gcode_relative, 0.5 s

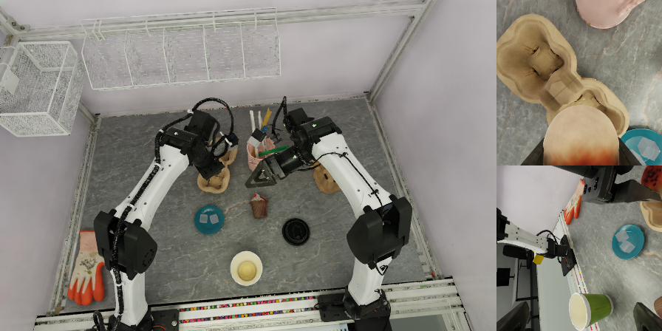R 327 -44 234, -26 86 -44, 48 -28 -83, 90. L 432 76 133, 20 -19 -96, -86 -50 -8, 52. Camera 54 -17 895, 43 -2 -90, -9 -100 -2

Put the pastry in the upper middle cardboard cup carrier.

T1 G91 G1 X0.0 Y0.8 Z0.2 A0.0 B0.0 C0.0 S91.6
T2 G91 G1 X4.6 Y0.6 Z-14.0 A4.7 B3.3 C-1.8 S50.5
